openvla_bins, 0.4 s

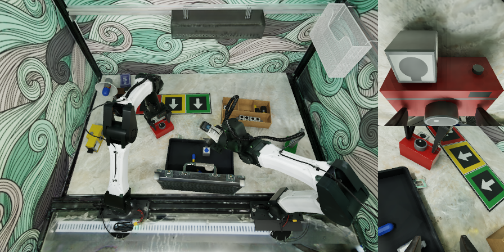R 82 37 856, -56 -17 81, 50 -85 17, 37. L -133 -9 979, 19 72 67, 84 -48 27, 67. Camera 888, -2 -52 -85

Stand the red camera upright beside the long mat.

128 128 128 128 128 128 105 129 128 128 128 128 128 75
